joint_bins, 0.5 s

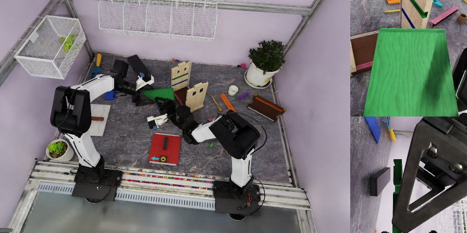R joints 49 111 45 61 -1 -91, 338 81 148, 65 75 -8, 2 9 100, 31. L joints -7 104 72 -33 54 57, 376 117 141, 13 -84 -53, -98 -19 7, 78. Camera -160 -30 888, 50 3 -87, 10 -100 2

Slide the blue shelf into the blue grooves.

127 136 139 126 126 128 91 128 128 128 128 128 128 107
